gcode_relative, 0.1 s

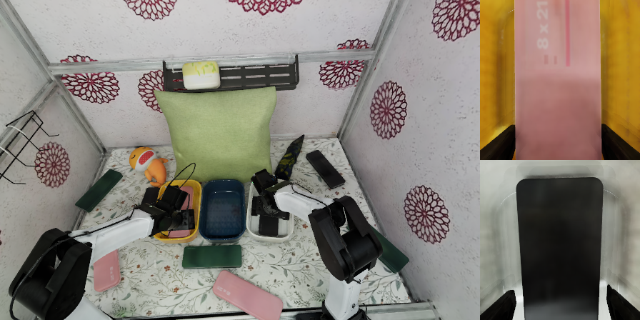R 363 -175 31, 31 -5 -95, -19 -98 -1, 85. L 342 156 41, 43 -1 -90, -2 -100 1, 76. Camera -60 -60 832, 65 -2 -76, -6 -100 -3

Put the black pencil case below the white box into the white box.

T1 G91 G1 X-1.7 Y-0.9 Z3.3 A-0.3 B0.5 C0.0 S86.2
T2 G91 G1 X-0.8 Y0.4 Z-0.3 A0.1 B0.2 C-0.2 S86.2
